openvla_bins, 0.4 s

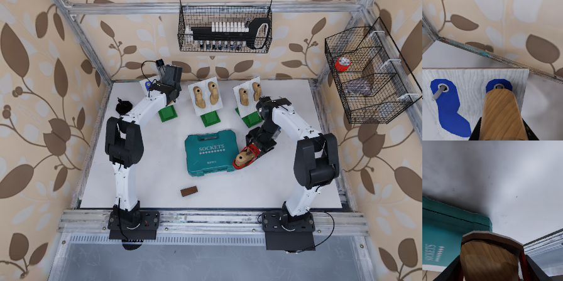R 179 44 916, -26 64 72, 62 69 -39, 61. L -209 -259 1004, -32 -39 87, 92 -36 17, 34. Camera 947, -2 -47 -88

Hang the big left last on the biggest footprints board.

128 128 128 128 128 128 55 128 128 128 128 128 128 0
